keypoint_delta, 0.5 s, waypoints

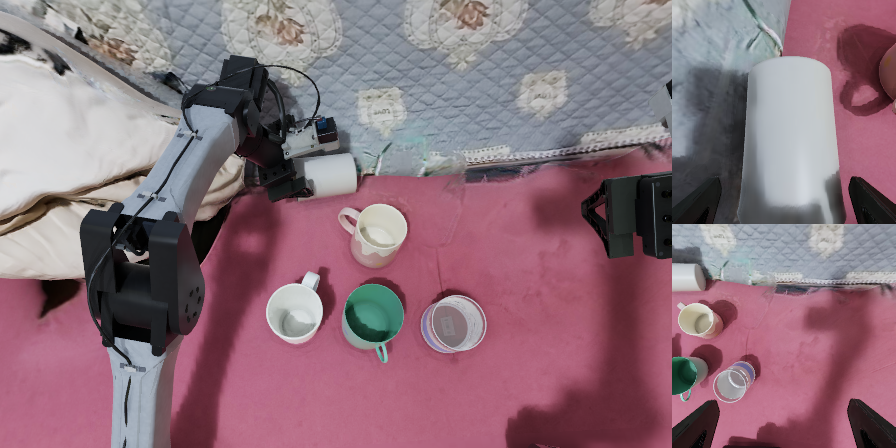R 296 382 188, -2 86 50, 99 -5 13, 91. L -58 666 393, 51 85 12, 18 3 -98, 92. Camera 744, 0 92 40, 100 0 0

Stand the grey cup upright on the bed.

R500500500495500499504499501 L521546499497498485494510494
